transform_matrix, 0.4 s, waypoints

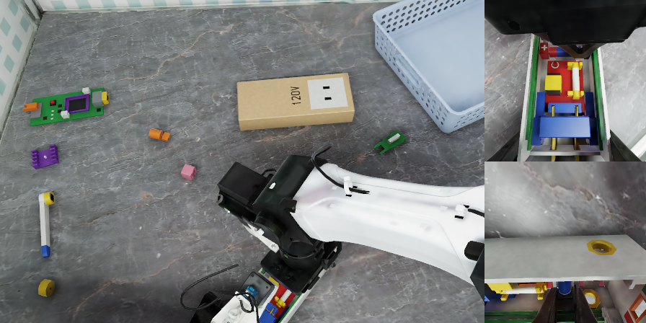R 178 -19 31, -6 -10 -99, 79 -61 1, 16. L 102 58 33, 53 -40 -75, -60 -80 1, 72. Camera -1 5 713, 47 11 -88, 6 -99 -9
right matrix: 0.607 0.793 -0.058 0.178 0.787 -0.610 -0.097 -0.019 -0.112 0.013 -0.994 0.031; gripper: 0.016
left matrix: 0.603 -0.599 0.526 0.102 -0.442 -0.801 -0.404 0.058 0.664 0.011 -0.748 0.033; gripper: 0.072

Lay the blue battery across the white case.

right matrix: 0.611 0.792 -0.007 0.184 0.791 -0.610 -0.045 -0.009 -0.040 0.022 -0.999 0.052
left matrix: 0.605 -0.614 0.507 0.098 -0.471 -0.789 -0.393 0.062 0.641 -0.001 -0.767 0.029; gripper: 0.062
